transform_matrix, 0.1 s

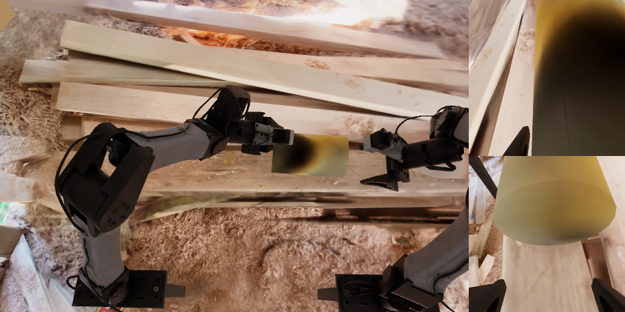R 297 -287 38, 9 73 -67, 99 -13 -1, 91. L 364 -72 61, 20 -80 -56, -88 10 -47, 37. Camera -8 -5 763, 41 6 -91, 2 -100 -5
right matrix: 0.094 0.991 0.091 0.297 0.666 -0.131 0.735 -0.287 0.740 -0.009 -0.672 0.038; gripper: 0.091
left matrix: -0.431 -0.879 0.203 0.364 -0.588 0.103 -0.803 -0.072 0.685 -0.465 -0.561 0.061; gripper: 0.037

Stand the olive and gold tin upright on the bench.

right matrix: 0.094 0.991 0.091 0.297 0.666 -0.131 0.735 -0.287 0.740 -0.008 -0.672 0.038; gripper: 0.092
left matrix: -0.428 -0.876 0.223 0.371 -0.583 0.080 -0.808 -0.080 0.690 -0.476 -0.545 0.063; gripper: 0.000
